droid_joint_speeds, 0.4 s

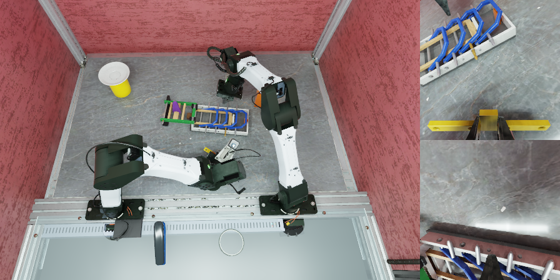R joints 21 132 113 -64 -13 30, 432 -98 51, 2 24 -97, -14 -96 -24, 0. L joints -82 107 61 -17 -44 -33, 173 -74 65, 73 -22 -65, -49 -83 -27, 17. Camera -195 -17 917, 46 -2 -89, -3 -100 0

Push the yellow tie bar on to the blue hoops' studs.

[0.00, -0.01, -0.01, 0.01, 0.01, 0.01, 1.00, 0.01, 0.14, -0.19, 0.74, -0.38, -0.01, 1.00]
